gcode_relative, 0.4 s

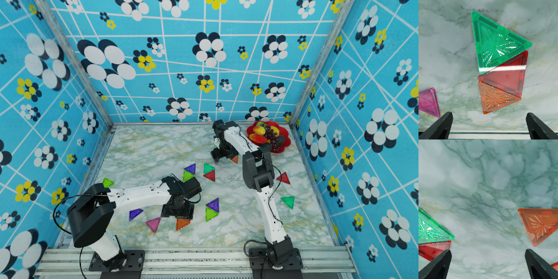R 444 -132 43, -1 0 -100, 36 -93 0, 84. L 158 79 52, -3 4 -100, -9 -100 -3, 83. Camera -116 -49 898, 64 -1 -77, -1 -100 0

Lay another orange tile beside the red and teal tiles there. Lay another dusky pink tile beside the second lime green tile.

T1 G91 G1 X20.3 Y-24.4 Z-0.3 A0.2 B-0.3 C8.3 S84.7
T2 G91 G1 X-7.5 Y56.1 Z-1.9 A0.0 B0.0 C-2.0 S84.8
